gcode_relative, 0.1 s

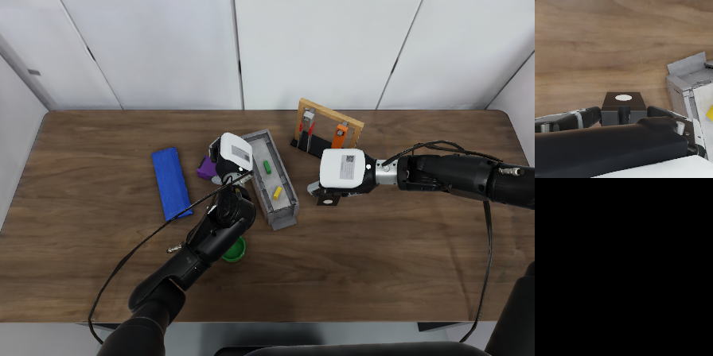R 416 -123 98, -6 1 -100, 6 100 1, 49, tips -49 122 171, -45 188 168, -39 123 101, -55 122 97, -76 121 92. L 526 138 52, 22 51 -83, 92 -40 0, 68, tips 33 111 180, 30 198 176, 27 120 107, 46 120 106, 66 124 106. Camera 71 40 828, 47 -2 -88, -4 -100 0

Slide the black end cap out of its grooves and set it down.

T1 G91 G1 X-0.3 Y0.3 Z-2.8 A0.3 B0.3 C-0.1 S0.0
T2 G91 G1 X0.0 Y0.0 Z0.0 A0.0 B0.0 C0.0 S65.2
